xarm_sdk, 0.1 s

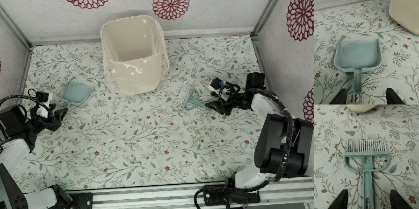R 357 -275 75, 40 65 -64, 85 -53 -1, 51. L 347 334 92, 76 -35 -54, -41 -91 1, 51. Camera -38 -37 888, 43 -2 -90, -6 -100 -1
right.set_servo_cartesian([356.8, -274.8, 75.1, -179.5, -50.1, 57.5])
right.set_gripper_position(466)
left.set_servo_cartesian([346.6, 334.3, 92.1, 178.6, -57.4, -23.2])
left.set_gripper_position(465)

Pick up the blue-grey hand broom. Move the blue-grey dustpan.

right.set_servo_cartesian([356.7, -274.7, 74.9, -179.5, -49.9, 57.5])
right.set_gripper_position(474)
left.set_servo_cartesian([349.3, 337.4, 102.2, 179.7, -58.1, -24.0])
left.set_gripper_position(475)
